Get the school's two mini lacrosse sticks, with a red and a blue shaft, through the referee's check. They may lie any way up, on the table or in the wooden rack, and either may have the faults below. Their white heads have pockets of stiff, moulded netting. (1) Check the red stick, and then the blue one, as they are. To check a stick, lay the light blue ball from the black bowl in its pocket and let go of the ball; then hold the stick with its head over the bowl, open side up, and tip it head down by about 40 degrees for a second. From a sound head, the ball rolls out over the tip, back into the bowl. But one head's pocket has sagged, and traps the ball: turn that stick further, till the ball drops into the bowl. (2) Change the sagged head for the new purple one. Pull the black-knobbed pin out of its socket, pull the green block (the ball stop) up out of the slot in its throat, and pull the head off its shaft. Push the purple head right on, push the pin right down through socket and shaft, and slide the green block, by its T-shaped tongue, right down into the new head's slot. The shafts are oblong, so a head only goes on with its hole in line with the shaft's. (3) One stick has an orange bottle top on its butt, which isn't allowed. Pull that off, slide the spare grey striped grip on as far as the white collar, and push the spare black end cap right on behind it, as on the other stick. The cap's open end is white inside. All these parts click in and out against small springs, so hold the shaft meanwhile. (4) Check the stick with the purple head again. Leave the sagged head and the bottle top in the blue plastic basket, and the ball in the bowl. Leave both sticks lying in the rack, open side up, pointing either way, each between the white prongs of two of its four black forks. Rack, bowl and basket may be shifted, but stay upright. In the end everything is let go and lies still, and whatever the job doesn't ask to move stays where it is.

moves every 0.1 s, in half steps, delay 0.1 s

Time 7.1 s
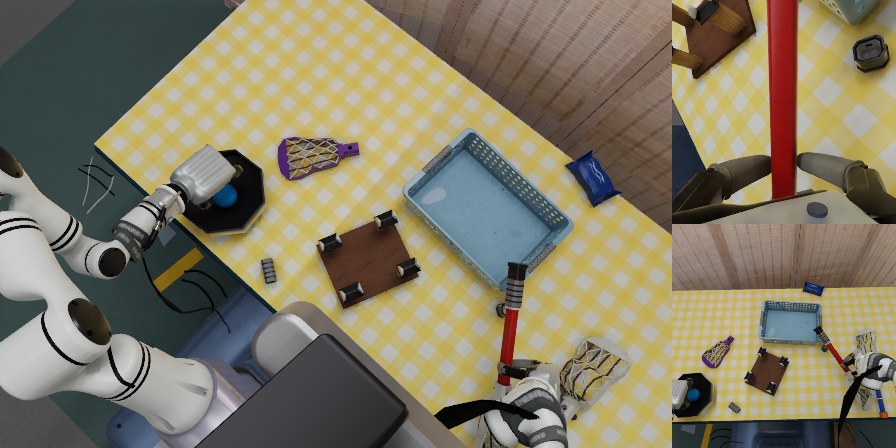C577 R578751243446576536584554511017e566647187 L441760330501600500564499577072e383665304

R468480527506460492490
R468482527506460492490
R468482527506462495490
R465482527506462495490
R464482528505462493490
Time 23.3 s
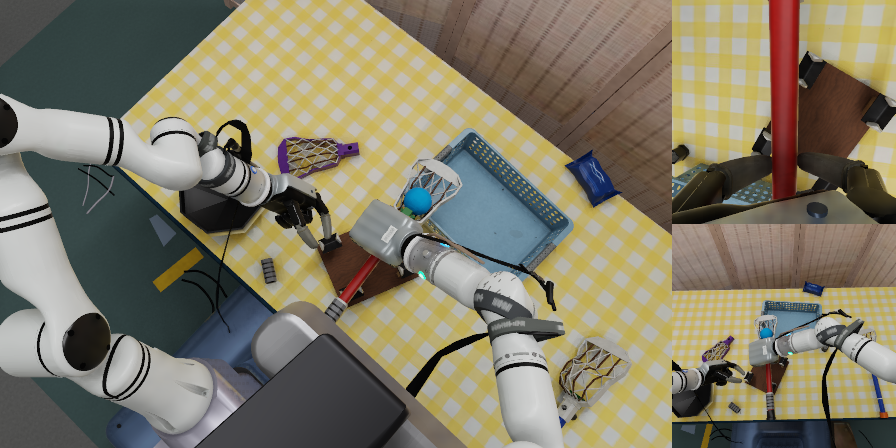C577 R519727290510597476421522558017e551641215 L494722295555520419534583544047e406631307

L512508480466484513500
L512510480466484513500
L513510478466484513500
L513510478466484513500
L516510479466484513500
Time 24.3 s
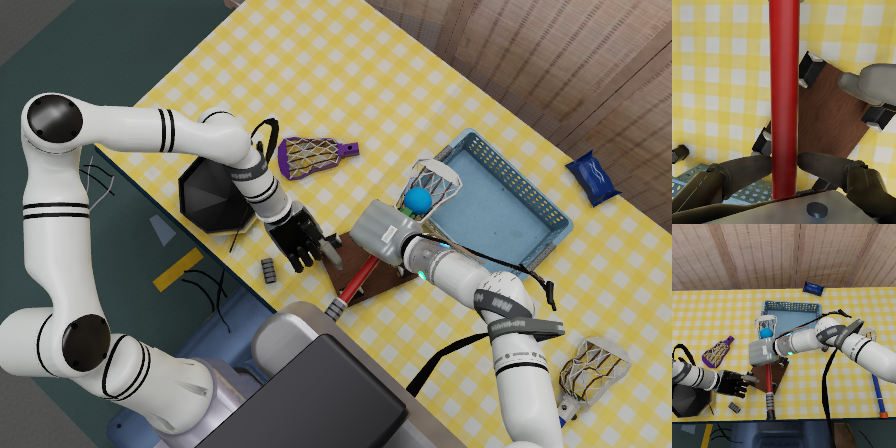C577 R519727290510597476421522558017e551641215 L501726285575491434508600496043e415648314

L515502496496498501500
L516500497494498502500
L513500497
L514502498497498503500
L515502496496498501500
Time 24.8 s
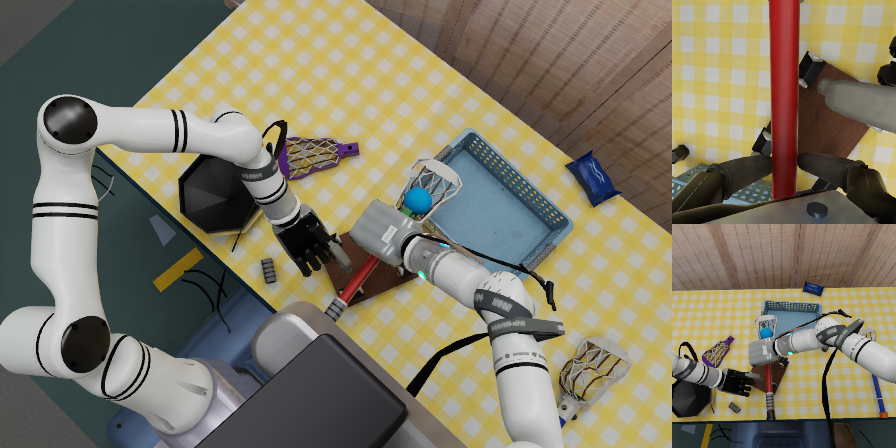C577 R519727290510597476421522558017e551641215 L505727284576489436507599491043e418650315

L512502495496498501500
L506502498
hold
hold
hold
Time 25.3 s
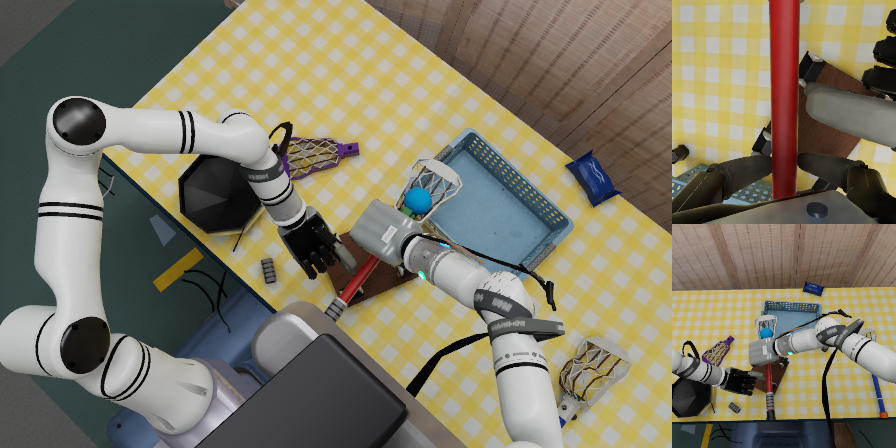C577 R519727290510597476421522558017e551641215 L507727283577488437506599489042e420651315

hold
L505500493501500502500
L509500489501500504500
L511498488
L509498492
L512500492
L512500492
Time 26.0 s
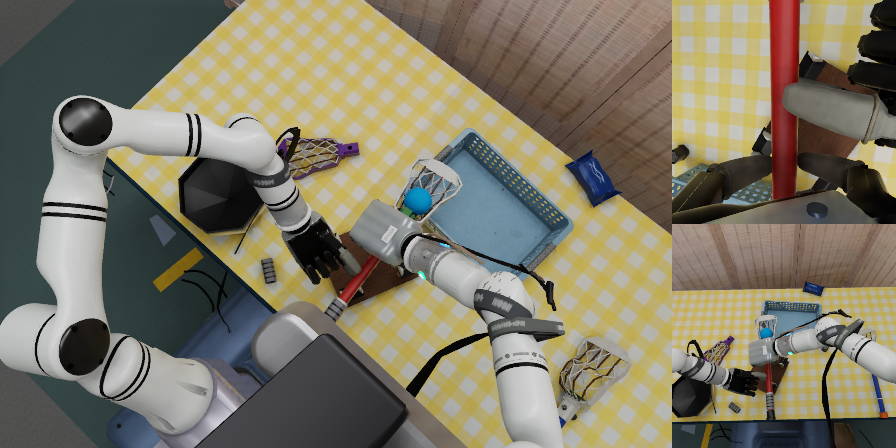C577 R519727290510597476421522558017e551641215 L509726281577490437504599489042e423650315

L512500492
L505500496503502500460
L502500499503502500460
L498500501501500502484
L498502501500500500484
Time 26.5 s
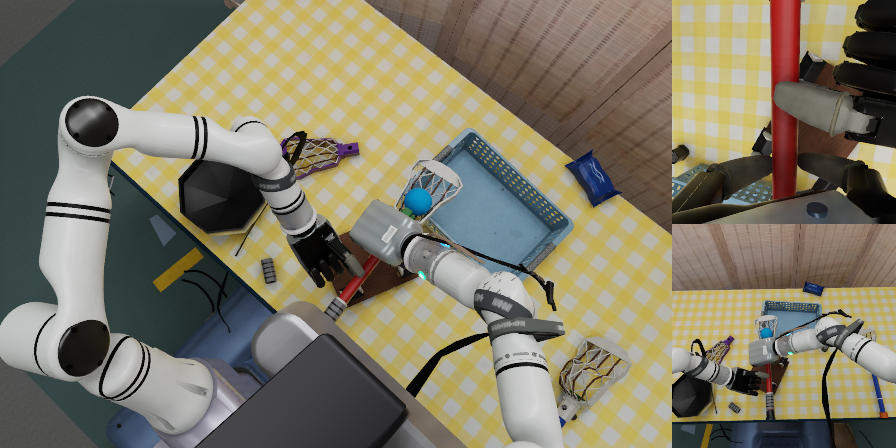C577 R519727290510597476421522558017e551641215 L511726280577490437504599490020e425650315

L498502501500500500484
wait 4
R500500500500500500525
R500500500500500500525
R500500500500500500517
R500500500500498500506 L504496499
L504496499
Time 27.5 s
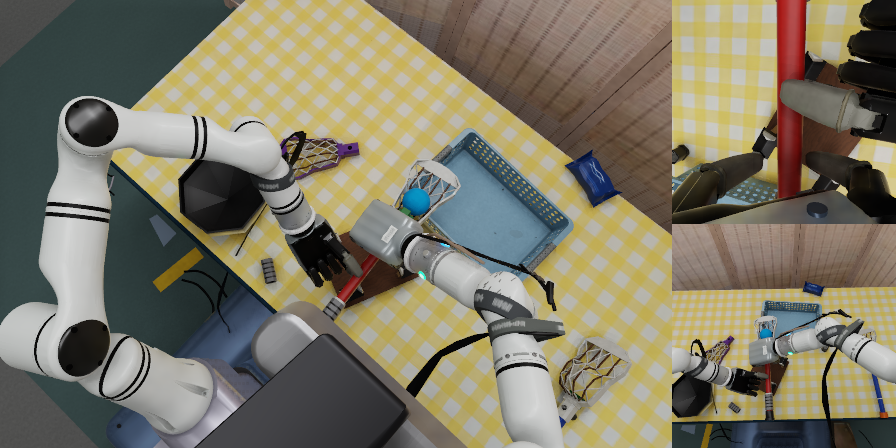C577 R519727290510597477421522558031e551640215 L510727280577491436503599490020e424650315

L504496499
L504496499
R483484517500500497500 L477492509503500497490
R466468537 L449488520507500496490
R470472533 L454494523507498499490
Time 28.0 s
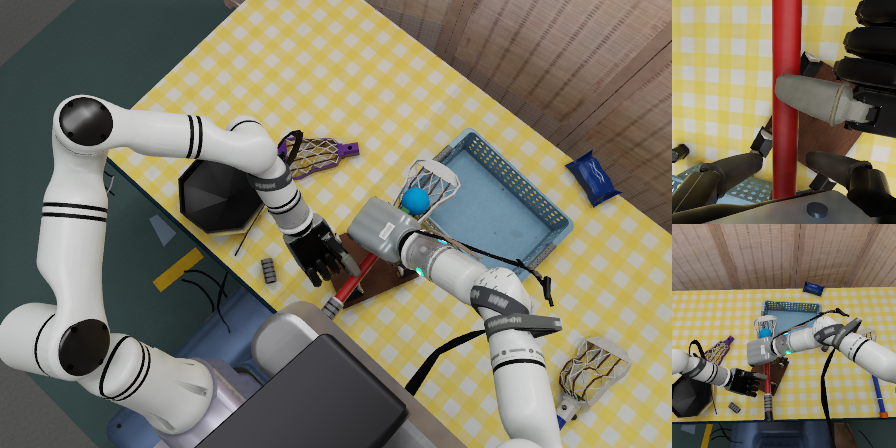C577 R517724292510597476422522558032e549639216 L508726280576490436505599491020e422649314

R475468516499508493500 L454494523509498498490
R468454509495516488500 L443490522510498497490
R462436517497514484500 L430492528509498498490
R477442509500512484500 L427498525509498498490e428488483
R489446499501512486500 L426502518507498499490
